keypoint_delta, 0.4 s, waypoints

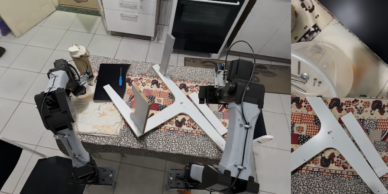R 282 582 358, 1 88 48, 100 0 -2, 92. L -347 830 537, 14 95 28, 67 12 -73, 39. Camera 891, 2 86 51, 100 -2 0

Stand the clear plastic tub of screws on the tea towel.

R500500500500500500500500500 L504503504499502496492500502
